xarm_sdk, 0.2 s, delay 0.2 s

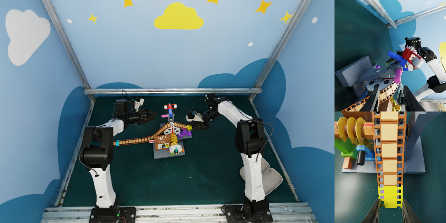R 435 -94 81, -8 65 -75, 99 14 2, 34. L 463 130 158, 28 -94 -21, -22 -28 93, 36. Camera -112 78 906, 63 -3 -78, -2 -100 2
right.set_servo_cartesian([434.8, -93.8, 80.6, 178.8, -41.2, 98.7])
right.set_gripper_position(323)
left.set_servo_cartesian([462.8, 130.2, 158.2, 102.9, -16.6, 12.9])
left.set_gripper_position(336)

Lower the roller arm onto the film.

right.set_servo_cartesian([434.8, -94.1, 80.4, 178.8, -41.1, 98.7])
right.set_gripper_position(0)
left.set_servo_cartesian([474.4, 117.6, 163.8, 98.2, -8.2, 14.1])
left.set_gripper_position(325)
